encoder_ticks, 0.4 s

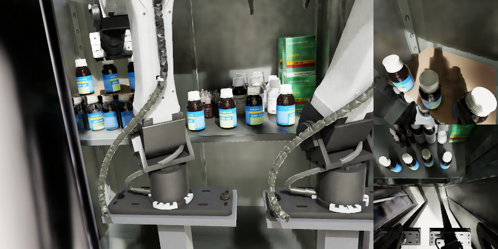R joints 26 65 91 -91 11 23, 196 -66 289, 46 0 -89, 2 -100 1, 93. L joints 34 78 51 5 4 2, 370 358 219, 82 45 -36, 48 -88 0, 49. Camera -406 1 248, 94 20 -29, 18 -98 -10
2347,2788,3088,1007,2178,2306,93,2429,2933,2632,2107,2099,2073,49

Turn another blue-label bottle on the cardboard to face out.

2347,2788,3088,1007,2178,2306,93,2419,2981,2662,2123,2033,2039,49
